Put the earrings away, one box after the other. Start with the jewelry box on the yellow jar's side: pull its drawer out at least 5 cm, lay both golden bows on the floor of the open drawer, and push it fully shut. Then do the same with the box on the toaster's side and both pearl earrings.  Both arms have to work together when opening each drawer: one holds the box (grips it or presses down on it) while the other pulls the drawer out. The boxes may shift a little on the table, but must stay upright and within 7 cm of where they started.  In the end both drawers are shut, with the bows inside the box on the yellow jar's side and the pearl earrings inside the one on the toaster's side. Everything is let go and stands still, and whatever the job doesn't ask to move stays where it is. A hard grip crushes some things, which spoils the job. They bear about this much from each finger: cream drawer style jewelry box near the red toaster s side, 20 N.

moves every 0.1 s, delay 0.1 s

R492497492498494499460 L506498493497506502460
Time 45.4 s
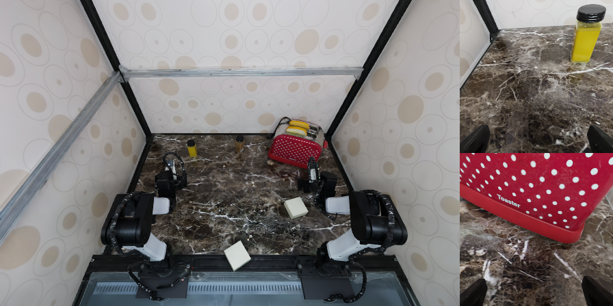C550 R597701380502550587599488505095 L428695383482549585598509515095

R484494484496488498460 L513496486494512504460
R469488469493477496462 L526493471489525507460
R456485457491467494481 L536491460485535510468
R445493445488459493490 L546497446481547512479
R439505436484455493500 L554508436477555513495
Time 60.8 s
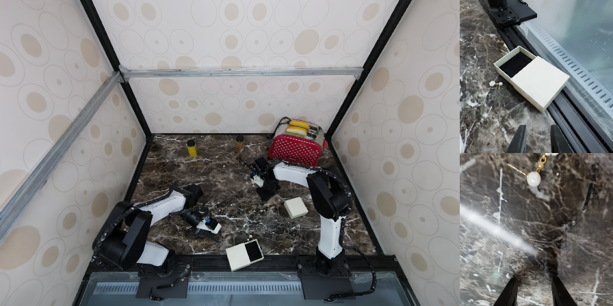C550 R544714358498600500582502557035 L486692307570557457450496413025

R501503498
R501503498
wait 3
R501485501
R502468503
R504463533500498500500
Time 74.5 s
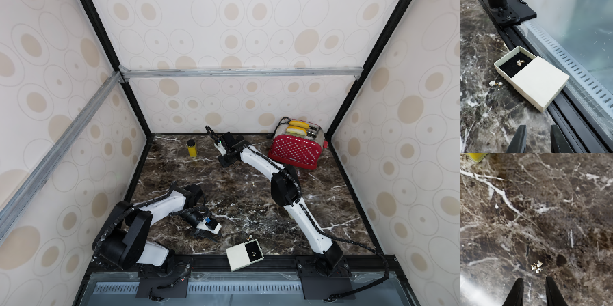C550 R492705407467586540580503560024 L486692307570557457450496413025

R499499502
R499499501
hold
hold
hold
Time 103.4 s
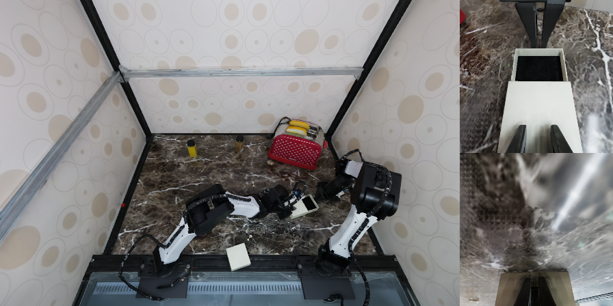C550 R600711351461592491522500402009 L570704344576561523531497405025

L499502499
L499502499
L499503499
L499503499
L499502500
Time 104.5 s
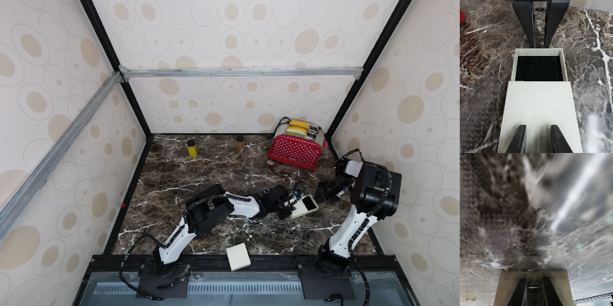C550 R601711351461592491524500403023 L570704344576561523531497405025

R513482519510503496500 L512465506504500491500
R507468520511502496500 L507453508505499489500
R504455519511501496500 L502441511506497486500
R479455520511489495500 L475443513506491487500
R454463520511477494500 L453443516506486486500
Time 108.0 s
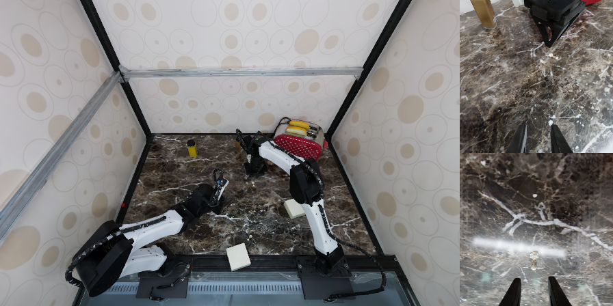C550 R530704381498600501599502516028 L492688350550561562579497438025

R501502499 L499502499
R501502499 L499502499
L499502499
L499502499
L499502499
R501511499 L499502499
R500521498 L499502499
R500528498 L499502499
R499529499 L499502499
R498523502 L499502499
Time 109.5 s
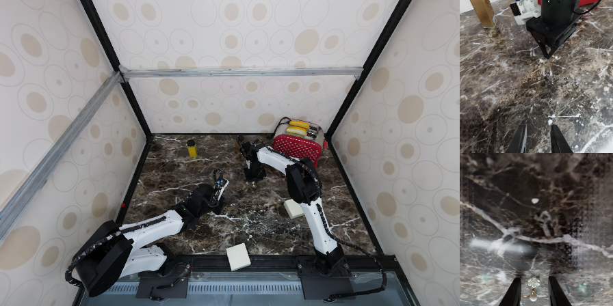C550 R530714380499600501599501516028 L492688350550561561579497438025

R500502499
R500502499
R500502499
hold
hold
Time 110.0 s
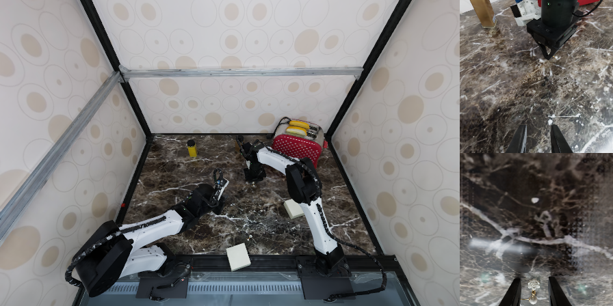C550 R530715380499600501599501516028 L492688350550561561579497438025

hold
hold
hold
hold
R501500499500499500480
R501500499500499500480
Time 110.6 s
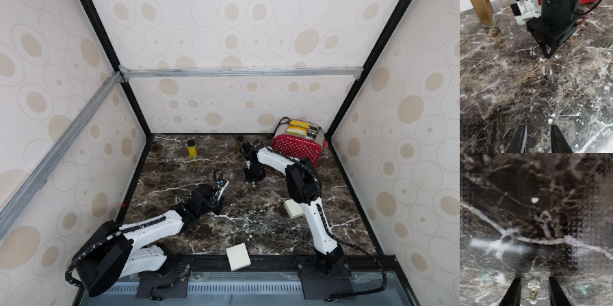C550 R530715380498600501599501516023 L492688350550561561579497438025

R500500499500499500490
R500499500
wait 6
R500485500
R500471500500498500500
R515452493500495500500
R528436489502492501500
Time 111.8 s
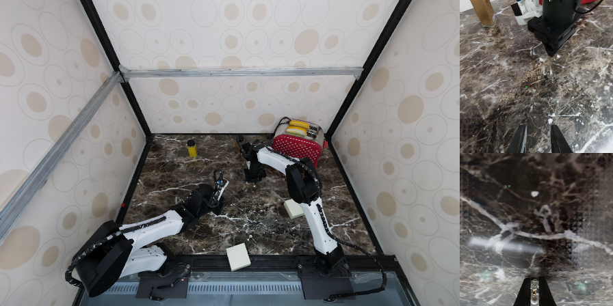C550 R530714379499600499599501517010 L492688350550561561579497438025

R552438479503490501500
R569448472503489501500
R580468470502489501500
R579483473503487501500
R574490476504485501500
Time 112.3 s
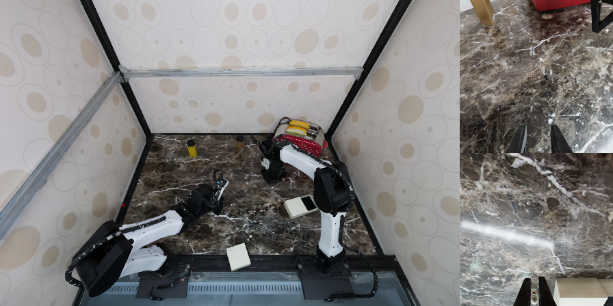C550 R552698365499600496596502527010 L492688350550561561579497438025

R570491478506484502500
R560490484507485502500
R553491488507487501500
R546494491506489501500
R545497489505491500500
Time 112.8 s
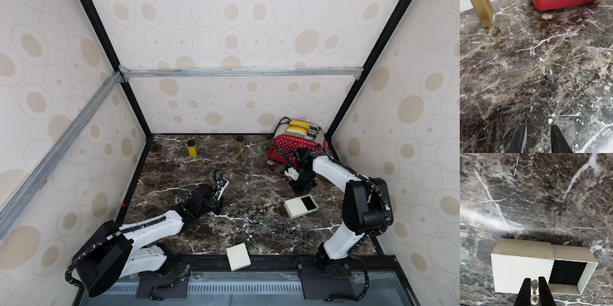C550 R579698353498600496593503537010 L492688350550561561579497438025

R536506492505493500500
R527514496505494500500
R514518504505495500500
R506518510506496500500
R499514515506498500500
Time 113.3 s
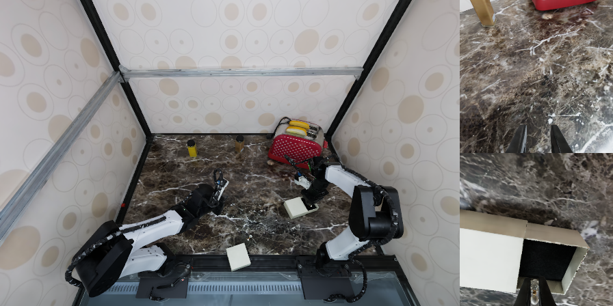C550 R590704346498600496590504543010 L492688350550561561579497438025

R497514514505499500500
R498508512504500500500
R499502510503500500500
R500498509
R500497507
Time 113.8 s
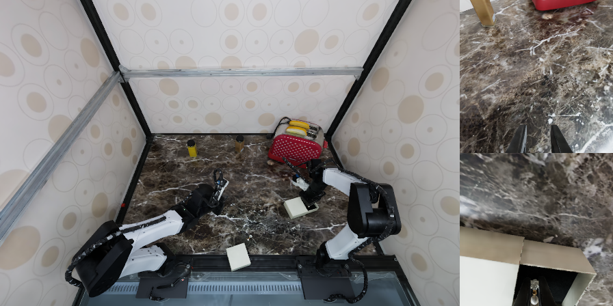C550 R590709348498600499590502544010 L492688350550561561579497438025

R500497506
R500497506
R501497506
R501497506
R501497506
R500497504
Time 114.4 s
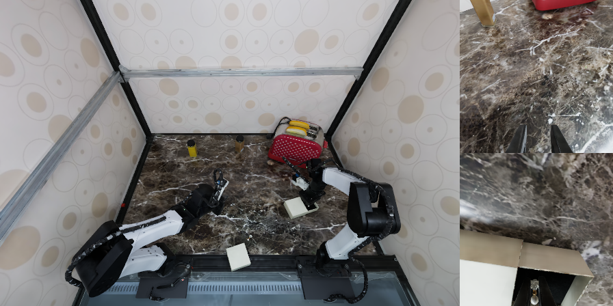C550 R590709349498600500590502544010 L492688350550561561579497438025

R500499502
hold
hold
hold
R500500500500501500507
R500500500500500500507
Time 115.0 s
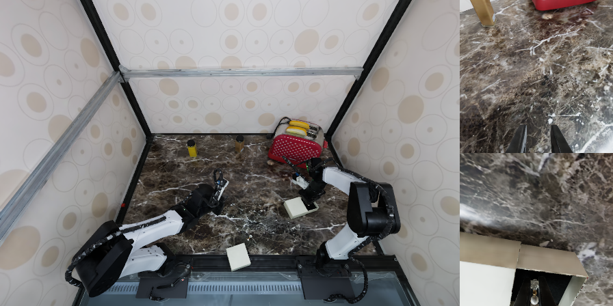C550 R590709350498600501590502544011 L492688350550561561579497438025

R500500500500500500505
hold
R500500500
hold
R500492500
R500483500
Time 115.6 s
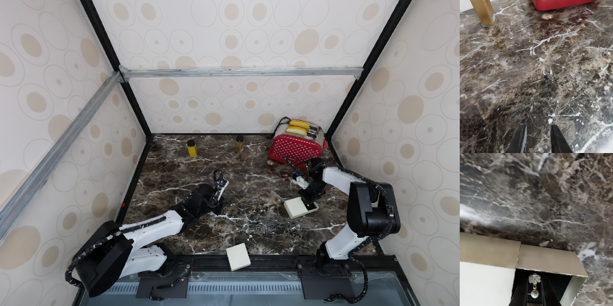C550 R590709350498600501590502544016 L492688350550561561579497438025

R500475499500501500500
R500471497500502500500
R486469486499510500500
R472469477499518500500
R451476464498526500500
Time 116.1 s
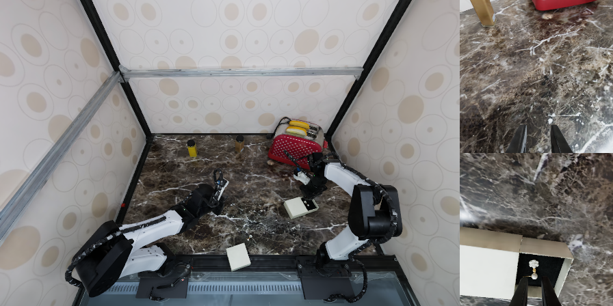C550 R588701351498600502592501540016 L492688350550561561579497438025

R441483457498532500500
R437492451497537500500
R439499448496541499500
R440501450497544499500
R440501454498545499500
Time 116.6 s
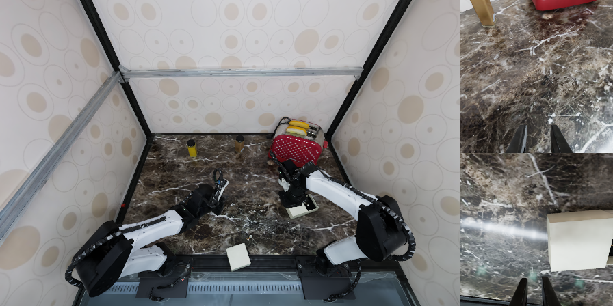C550 R559695336497600502599502513016 L492688350550561561579497438025

R440502456499546499500
R439505459499547499500
R440513464500546500500
R442520469500545500500
R455522478501539501500
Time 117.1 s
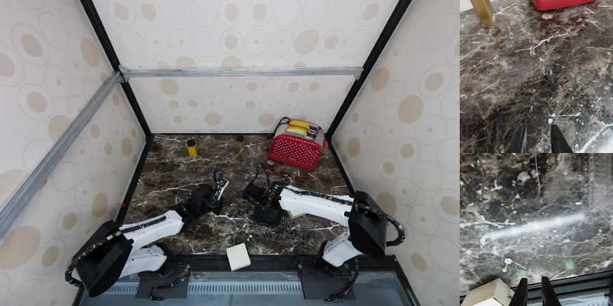C550 R531698318500600500596500470016 L492688350550561561579497438025

R465519486501532502500
R481510494502522502500
R489503499502514502500
R495499502502508501500
R498499502501504501500
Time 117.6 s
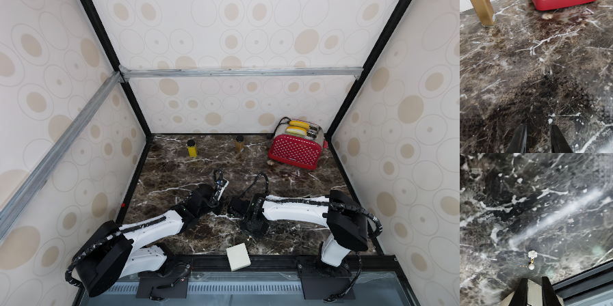C550 R520704312499600500582501443016 L492688350550561561579497438025

hold
hold
hold
hold
hold
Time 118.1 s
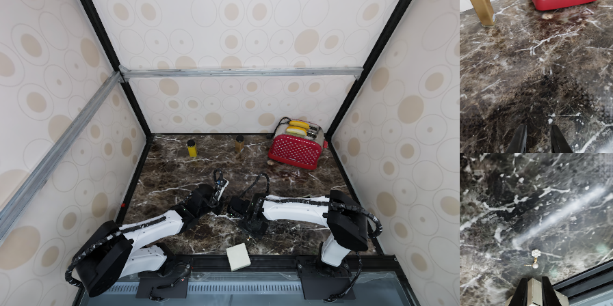C550 R519704313498600501581502441016 L492688350550561561579497438025

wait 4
R501511500501497499513
R501522500501493499513
R502528499501492499506
R501530499500491499500
R498522500501493500500
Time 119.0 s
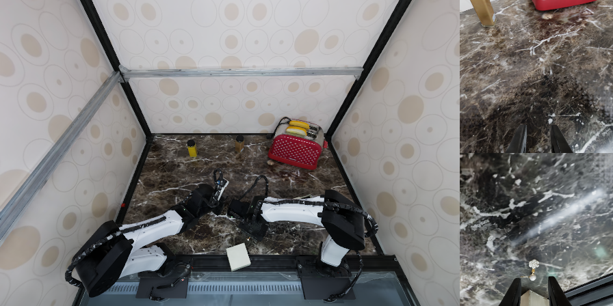C550 R520709312500600501583501444028 L492688350550561561579497438025

R496517501501494501500
R498511500501496501500
R500508500500497500500
R501505499
R502505499
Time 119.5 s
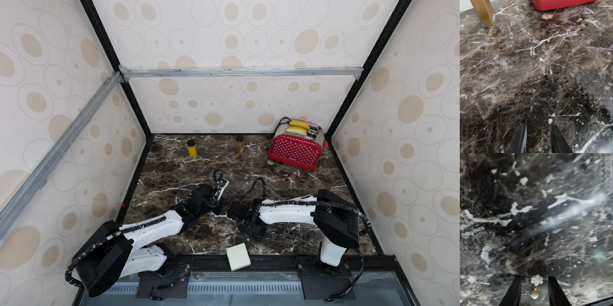C550 R519714313498600502585502447028 L492688350550561561579497438025

R502504499
R502504498
R502504498
R502503499
R502502499
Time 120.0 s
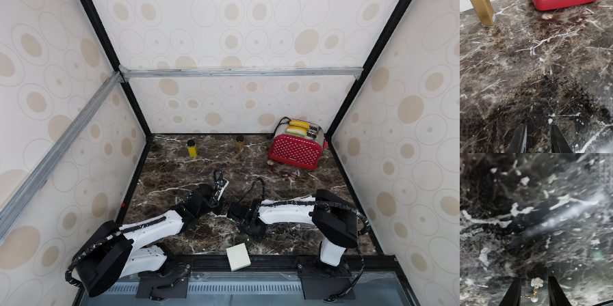C550 R520714313499600501585502448028 L492688350550561561579497438025

hold
hold
hold
R500500499500500500480
R500500499500500500480
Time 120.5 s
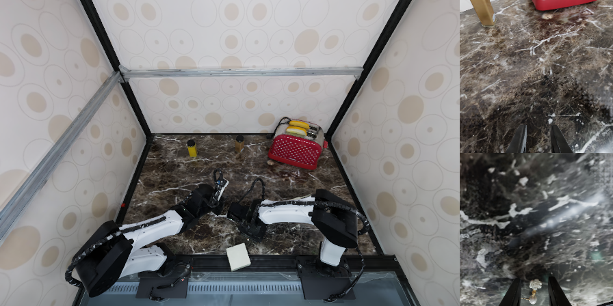C550 R520715313499600501586501448023 L492688350550561561579497438025

R501500500500500500491
hold
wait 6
R500486500500498500500
R500472500500495500500
R513454507500487500500
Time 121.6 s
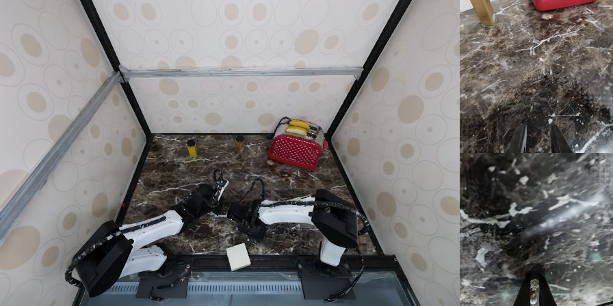C550 R520714312500600501586500449010 L492688350550561561579497438025

R522436515501479502500
R542442526501472502500
R561456533501466500500
R573476535500461498500
R578489533500457496500
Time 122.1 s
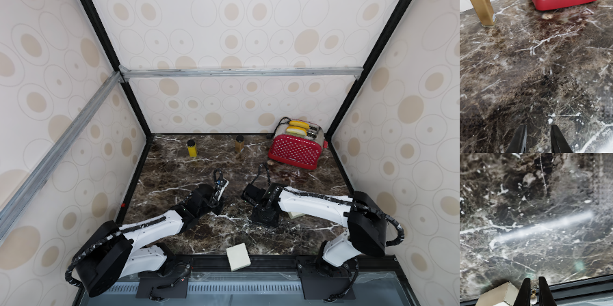C550 R535697321497600502596504471010 L492688350550561561579497438025

R575493533500454497500
R571493534501452499500
R567493536502451501500
R566494536502450501500
R555495531502457501500
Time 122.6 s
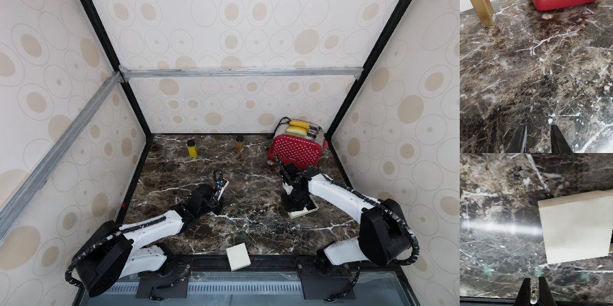C550 R568697335499600499599501514010 L492688350550561561579497438025

R546496529502465501500
R539497530503473502500
R537497533504479502500
R529505530505485502500
R521514526505488502500
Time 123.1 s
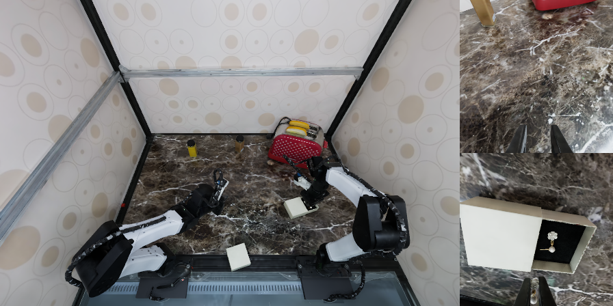C550 R589699343500600497590502543010 L492688350550561561579497438025

R511519520505491502500
R505522514504494502500
R504519510504497502500
R505515510504499502500
R504507511504500502500
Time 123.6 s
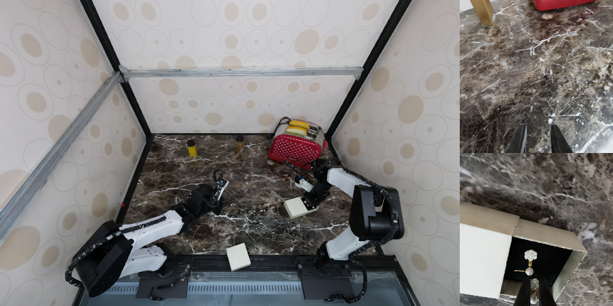C550 R594707346500600497586502551010 L492688350550561561579497438025

R501502511504500501500
R499500510503500502500
R499500508503500502500
R499499507
R499499507
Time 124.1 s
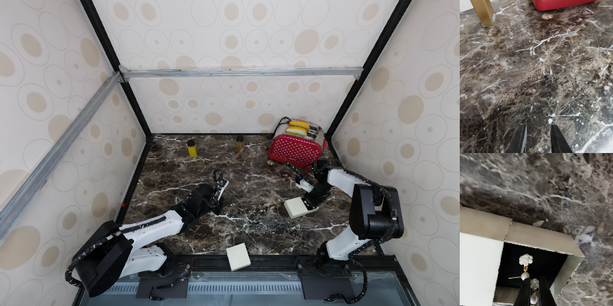C550 R595709346500600498585501552010 L492688350550561561579497438025

R499499506
R499499505
R498498503
R499497502
R499497502
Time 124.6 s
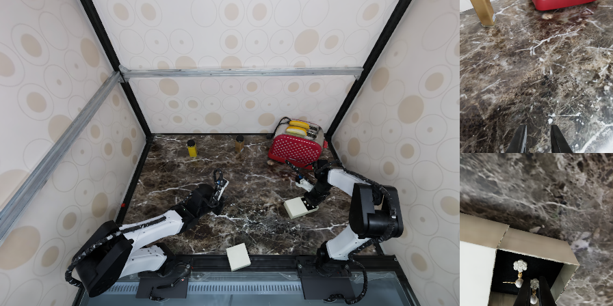C550 R595709348498600500586501552010 L492688350550561561579497438025

R500497502
R500497502
R500498502
hold
hold
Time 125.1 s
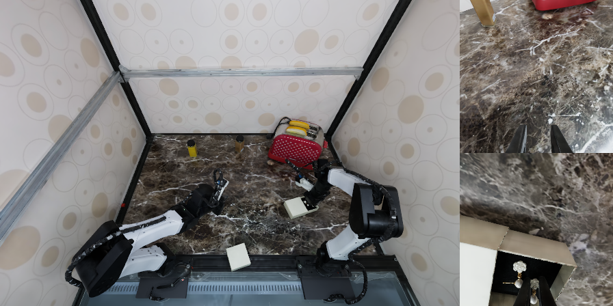C550 R595709348498600501586501552010 L492688350550561561579497438025

hold
hold
R500499499500500499507 L514501499500503500500
R500500499500500499507 L528503498500506500500
R500491499500500499505 L553504497500511500500
R501482499 L573500497501514499500
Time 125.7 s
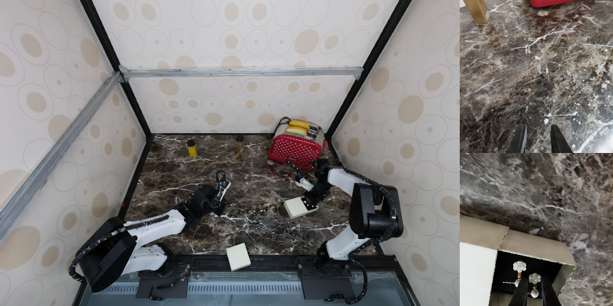C550 R595709348498600500586502552016 L496691349552563558576497435025

R500475491495503500500 L585493499502516497500
R499471482491506501500 L587490499503516496500
R500474481488517503500 L587491498503516496500
R501477483486528504500 L587494495502517497500
R505485493487539505500 L588497493501518498500
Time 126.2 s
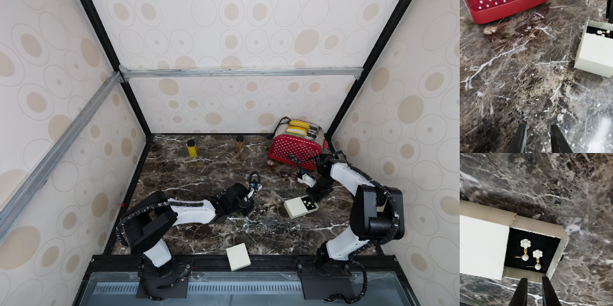C550 R595700347496600495589505545016 L528692347563563546560497420025

R508494499487545505500 L587499491501519499500
R509503500486549505500 L583508488500520500500
R509504501485550505500 L579519486499521502500
R510503503485551505500 L561532486499518503500
R510503505486551505500 L544540487500515503500
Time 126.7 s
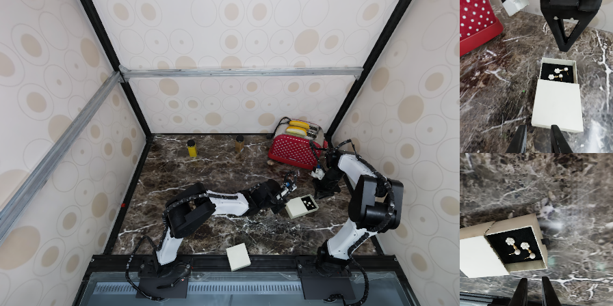C550 R599697349486598487599513491016 L563691347575558532541497409025

R509506505487551506500 L522538488499510503500
R507508507487550506500 L512529491500507502500
R503514505486550506500 L507517493500504501500
R501519504485550507500 L505512494500503501500
R498524500485550506500 L504511494499503502500
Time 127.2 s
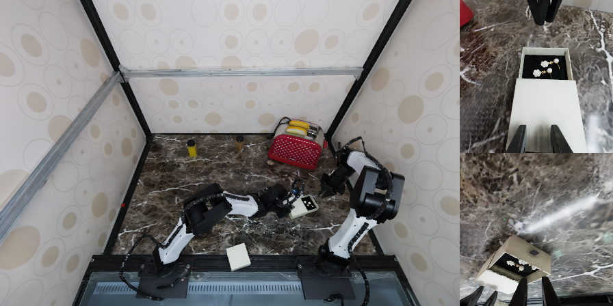C550 R604700353471595487574514434016 L569702345575562525534497406025

R497528500485549505500 L504512494499503502500
R497528497486540503500 L504512493499503502500
R500526495488532500500 L504512494499503502500
R501518496492521499500 L504511494499503502500
R500512496494513499500 L504511494499503502500
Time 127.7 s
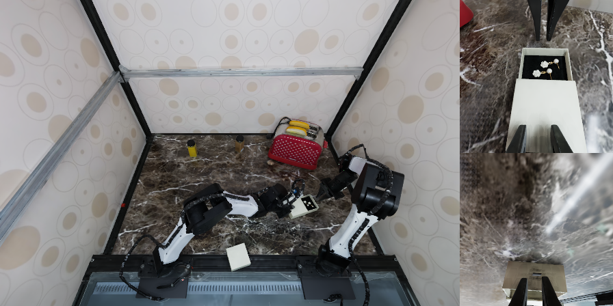C550 R604707353462592491533504406016 L569703345575562524533497406025

R499508497496507500500 L503509495
R498507496496504501500 L502507495
R498507495497503501500 L500506495
R498507494497502501500 L499506496
R498506495497502501500 L499506496
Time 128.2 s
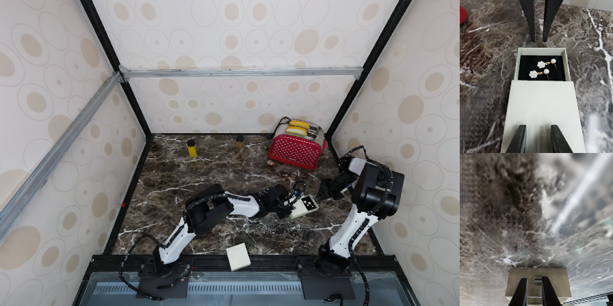C550 R604708354462592492526502404016 L570704344575562523532497405025

R499504496 L499506497
R499502498 L499506497
L498506497
L498506498
L498506498
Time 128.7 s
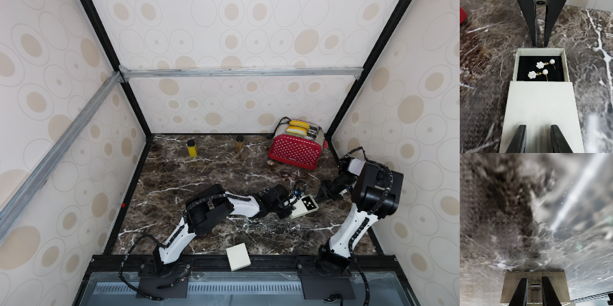C550 R604710353461592490525500403016 L570704344575561523532497405025

L498506498
L498506498
L498505498
L498505498
L498505498
L498505498
L498505498
L498505498
L498505498
R494500498500499500511 L498505498
R488500496501499501511 L498505498
R483499495501499501506 L498505498
R479496497502500501500 L498505498
R477493500503500501500 L498504498
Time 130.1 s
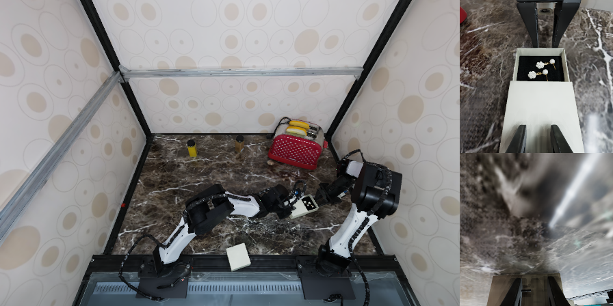C550 R601711349459591488525498403027 L570704344575561523531497405025

R476493500503500502500 L498504498
R475494499502501503500 L498504498
R474495499501501503500 L498504498
R475495499502501502500 L498504499
R477494500502501502500 L498504499
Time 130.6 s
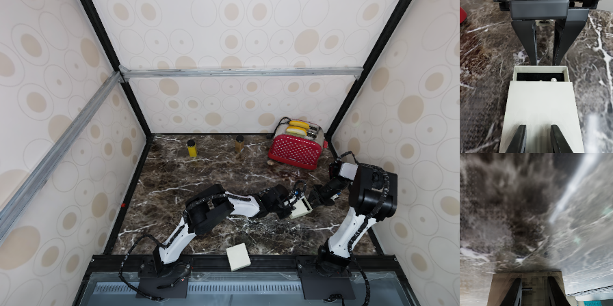C550 R592711347457589487525498403027 L570704344575561523531497405025

R480494500 L499503499
R483494501 L499503499
R489495502 L499503499
R493495504 L499503499
R494495503 L499502499
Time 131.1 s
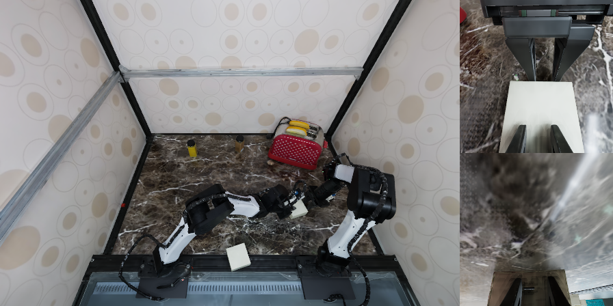C550 R586711346456589487524498403027 L570704344575561523531497405025

R494495503 L499502499
R494494502 L499502499
R495494502 L499502499
R495495502 L499502499
R495496500 L499502499
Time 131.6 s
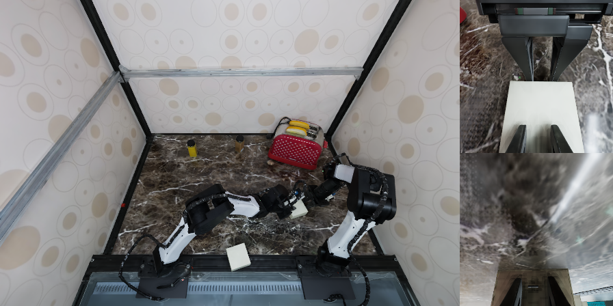C550 R586710347457589489524500403027 L570704344575561523531497405025

R496498499 L499502499
R496498498 L499502499
R497498498 L499502499
R497498498 L499502499
R497498498 L499502499
R497498498 L499502499
R497498498 L499502499
R497499498 L499502499
R497499498 L499502499
R497499498 L499502499
R497499498 L499502499
R497499498 L499502499
R497499498 L499502499
R498499498 L499502499
R498499499 L499503500
R498499499 L498502500
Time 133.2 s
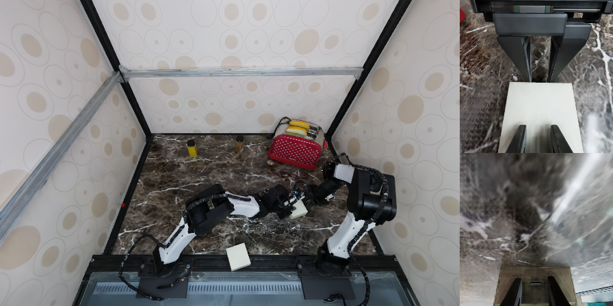C550 R586710347457590489524500403027 L570704344576561522531497405025

L498502500
L498503501
L498502501
R504498503501501500518 L498502501
R508497507502502500518 L498502501
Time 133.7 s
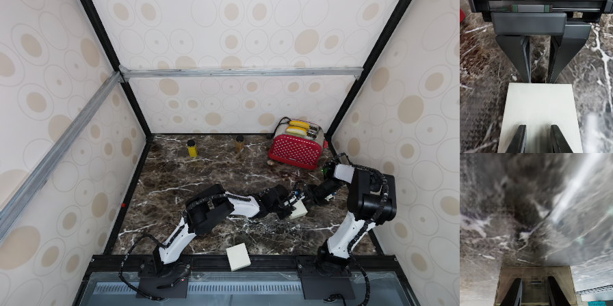C550 R585710347456589489524500403031 L570704343576561522531496405025

R511494512505503499510 L501496502501499499500
R515491518507503497500 L503490504502499497500
R518484525511503495500 L507479506504499494500
R521477531516502493500 L510467508505499492500
R522474528514502492500 L512457509505499490500
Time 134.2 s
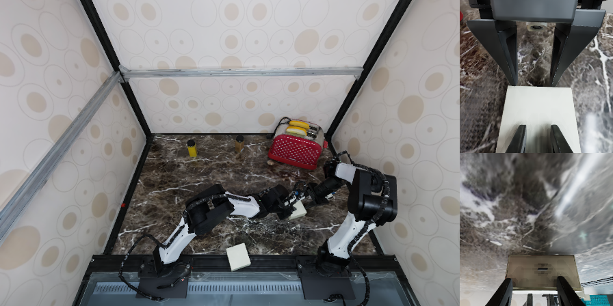C550 R584706349451587492521503402045 L571704343576561522530496405025

R524475523511501490500 L515447511506498488500
R525486518508501489500 L514447511506498488500
R526497514506501488500 L514448511507499488500
R526503512505501488500 L513448512507498488500
R527505514506501488500 L513448513507498488500
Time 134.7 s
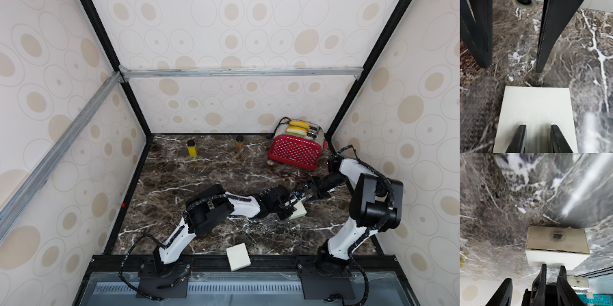C550 R583697351449586497520509403045 L571703342576562521530496405025

R527506516507501487500 L513448513507498488500
R527506517507501487500 L513448513507498487500
R526506516507500487500 L513449513507498487500
R523506514506500489500 L512450514507497487500
R516506508504500491500 L511454514507497488500
